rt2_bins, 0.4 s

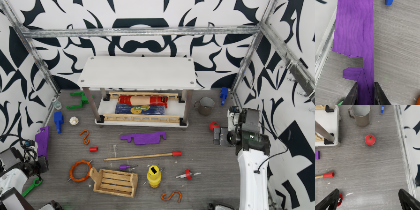R 271 -363 227, 57 -6 -82, -10 -100 1, 92. L 232 449 58, 54 16 -83, 30 -95 1, 24. Camera -110 -83 889, 63 0 -77, -1 -100 -1

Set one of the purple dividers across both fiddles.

0 128 128 128 128 128 128 3 128 128 128 128 128 128 255
